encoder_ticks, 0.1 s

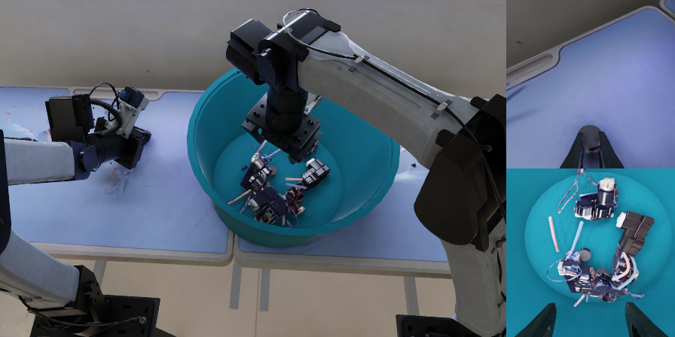R joints 47 124 116 -80 -2 79, 285 8 123, 0 6 -100, -53 -85 -5, 67. L joints 8 92 31 13 24 28, 360 292 25, 66 -31 -68, -47 -88 -5, 16. Camera -72 7 719, 47 6 -88, 7 -100 -3
2586,3454,3372,1132,2022,2951,67,2134,3097,2405,2193,2319,2366,16

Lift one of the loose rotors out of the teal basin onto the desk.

2614,3550,3459,1128,2045,3090,68,2137,3130,2400,2215,2336,2354,0
